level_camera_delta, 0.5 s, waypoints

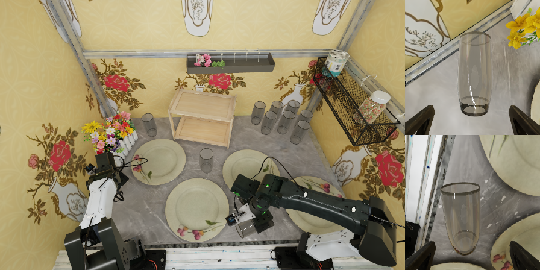R 177 781 254, -2 100 4, -40 -4 92, 90. L -397 785 365, -43 87 26, 54 1 84, 90. Camera 887, -1 77 64, 100 1 0

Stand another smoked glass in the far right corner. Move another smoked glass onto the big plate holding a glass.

R508499490496498498501 L501506505500502498501
